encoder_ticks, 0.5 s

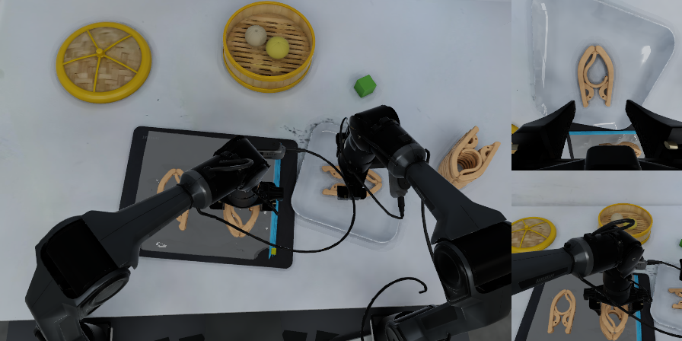R joints 17 97 -67 -3 63 115, 300 -206 60, -2 3 -100, -100 8 3, 85. L joints -53 109 -84 2 68 -49, 242 1 68, 0 -1 -100, 6 100 -1, 68. Camera 3 26 901, 34 -6 -94, -3 -100 5
2241,3151,1283,2017,2770,3354,85,1448,3290,1092,2071,2817,1495,68

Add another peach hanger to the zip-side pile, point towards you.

2242,3177,1305,1989,2723,3365,86,1446,3303,1110,2080,2802,1480,62
